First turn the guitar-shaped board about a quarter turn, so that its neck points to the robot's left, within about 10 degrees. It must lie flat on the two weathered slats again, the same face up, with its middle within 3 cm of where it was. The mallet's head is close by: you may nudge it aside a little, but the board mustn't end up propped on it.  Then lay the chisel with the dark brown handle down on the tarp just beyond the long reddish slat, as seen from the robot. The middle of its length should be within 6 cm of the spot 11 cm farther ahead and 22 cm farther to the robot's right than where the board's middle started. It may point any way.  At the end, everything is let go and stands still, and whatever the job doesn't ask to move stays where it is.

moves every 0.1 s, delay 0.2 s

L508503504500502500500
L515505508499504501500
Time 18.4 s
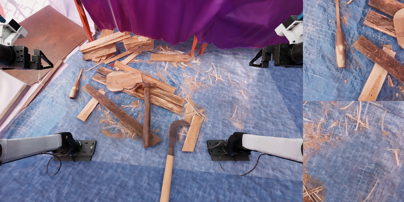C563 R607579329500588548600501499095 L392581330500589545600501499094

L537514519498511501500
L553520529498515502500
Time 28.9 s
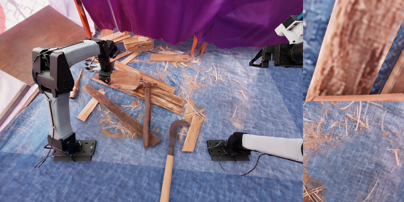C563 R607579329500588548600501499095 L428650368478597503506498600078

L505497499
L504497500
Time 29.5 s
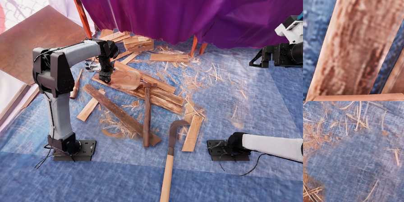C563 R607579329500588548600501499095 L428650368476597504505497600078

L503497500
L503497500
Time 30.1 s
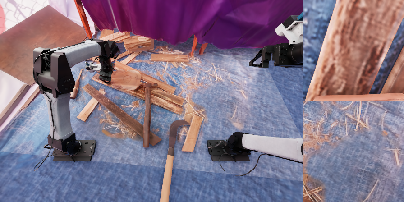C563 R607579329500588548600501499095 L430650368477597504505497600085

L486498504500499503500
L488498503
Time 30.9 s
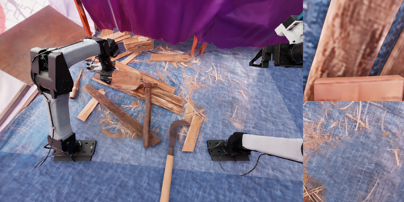C563 R607579329500588548600501499095 L431646368482598506505495600093

L477477492501525505500
L464481484498534507500
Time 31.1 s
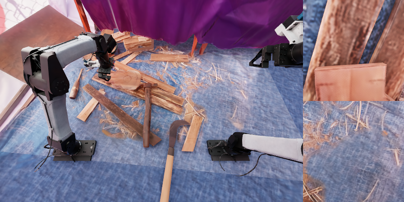C563 R607579329500588548600501499095 L432640369484598512507489599093

L451482478498541508500
L447479481500545507500
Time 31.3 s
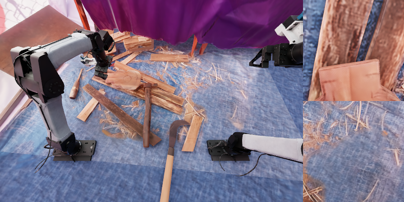C563 R607579329500588548600501499095 L429636367484598514518489598093

L443483480500548506474
L443488480500550505474
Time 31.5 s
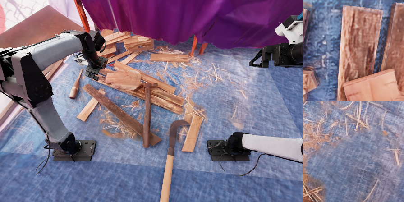C563 R607579329500588548600501499095 L420633362484598514535492593093

L444496480500551505486
L445500481500552506500
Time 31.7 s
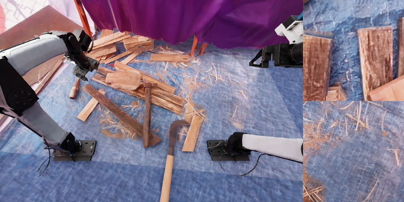C563 R607579329500588548600501499095 L410629357485598517553494585075

L450506484500553506500
L454509488501554506500
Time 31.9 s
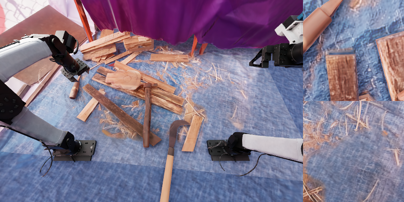C563 R607579329500588548600501499095 L399628352488598518569495572068

L464516494501550505500
L472520499502546504500
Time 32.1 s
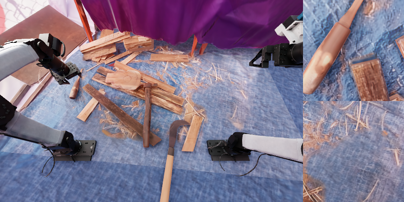C563 R607579329500588548600501499095 L389628348491598519583497556068

L485520507503535503500
L493519511503525503500
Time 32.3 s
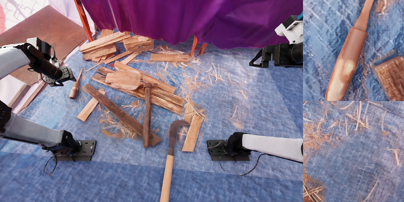C563 R607579329500588548600501499095 L382630345493598519593499538068

L499515512503515502500
L500513511502509501500
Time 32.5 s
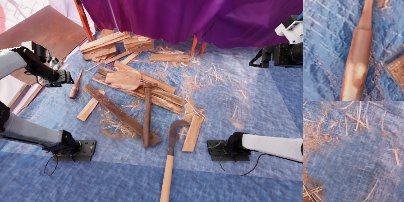C563 R607579329500588548600501499095 L379632344495598521597500523068

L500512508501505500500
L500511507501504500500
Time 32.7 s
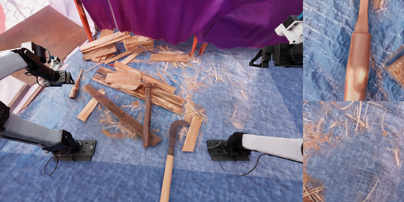C563 R607579329500588548600501499095 L379633345496597522599501516068

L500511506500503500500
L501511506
